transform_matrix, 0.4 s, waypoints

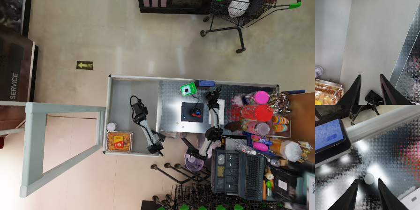R 626 -123 18, 63 -7 -77, -11 -99 1, 42. L 196 451 141, 21 14 -97, 57 -82 0, 40. Camera 248 322 1308, 4 1 -100, 40 -92 0
right matrix: 0.771 -0.105 0.628 0.626 -0.076 -0.994 -0.073 -0.123 0.632 0.008 -0.775 0.018; gripper: 0.042
left matrix: 0.794 0.572 0.205 0.196 0.555 -0.820 0.141 0.451 0.249 0.002 -0.969 0.141; gripper: 0.040

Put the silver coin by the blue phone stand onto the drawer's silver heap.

right matrix: 0.771 -0.119 0.625 0.626 -0.090 -0.993 -0.078 -0.126 0.630 0.004 -0.777 0.006; gripper: 0.043
left matrix: 0.794 0.572 0.205 0.196 0.555 -0.820 0.140 0.451 0.248 0.002 -0.969 0.141
